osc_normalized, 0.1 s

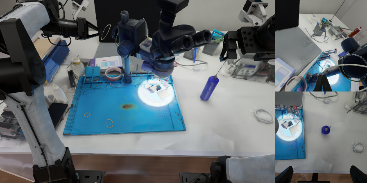R 269 -271 299, 45 1 -89, 2 -100 0, 95. L 485 173 261, 38 -86 -33, -70 -51 51, 4. Camera -83 5 552, 66 2 -75, 2 -100 -1

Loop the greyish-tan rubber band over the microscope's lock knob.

[0.000, 0.000, 0.000, 0.000, 0.000, 0.000, -1.00, -0.008, -0.043, -0.007, -0.016, 0.002, -0.015, 0.97]
